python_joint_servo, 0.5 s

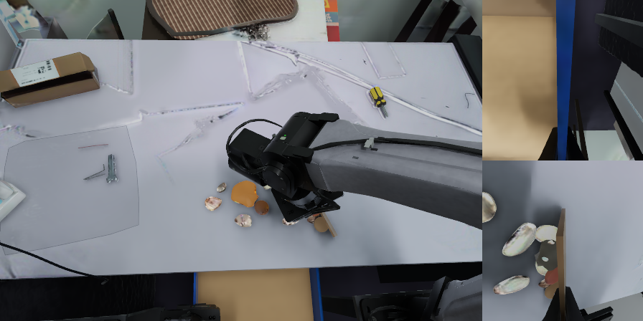R joints 50 105 70 -70 22 34, 214 -145 54, 12 -41 -90, 29 -85 43, 3. L joints -93 102 33 -21 -11 88, 27 93 -74, 20 -1 -98, 4 100 0, 7. Camera 67 23 560, 42 -6 -91, -7 -100 4
right.servo_j([0.867, 1.834, 1.228, -1.217, 0.379, 0.593])
right.gripper.move(0.003)
left.servo_j([-1.629, 1.774, 0.574, -0.366, -0.192, 1.542])
left.gripper.move(0.007)

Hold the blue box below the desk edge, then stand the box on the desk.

right.servo_j([1.036, 1.774, 1.186, -1.068, 0.345, 0.254])
right.gripper.move(0.000)
left.gripper.move(0.000)
